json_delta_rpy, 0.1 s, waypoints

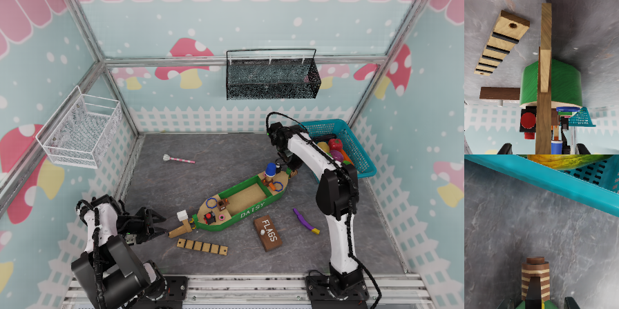R 443 -221 127, 22 -45 -87, -88 -48 3, 33. L 174 290 127, 25 -67 -70, 93 36 -1, 41. Camera -118 47 886, 63 0 -78, 0 -100 0

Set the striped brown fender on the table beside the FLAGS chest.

{"right": {"position": {"x": 3.9, "y": -1.8, "z": -9.1}, "rotation": {"roll": 0.8, "pitch": -1.6, "yaw": 0.1}}, "left": {"position": {"x": -0.2, "y": 1.8, "z": 0.1}, "rotation": {"roll": 0.6, "pitch": -0.6, "yaw": -0.1}, "grip": 0.42}}
